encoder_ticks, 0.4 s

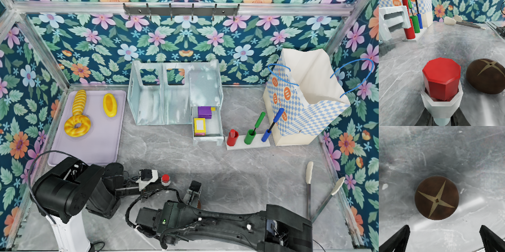R joints 76 108 77 -65 23 100, 139 -11 68, 34 -19 -92, -38 -92 5, 92. L joints -17 114 19 73 59 20, 252 76 44, 19 -96 -22, -98 -19 0, 21. Camera -5 -2 853, 53 -1 -85, 0 -100 1
2913,3274,2929,1304,2305,3182,92,1853,3342,2267,2882,2715,2272,21

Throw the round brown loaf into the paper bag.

2921,3296,2929,1324,2386,3222,92,1853,3342,2267,2882,2715,2272,11
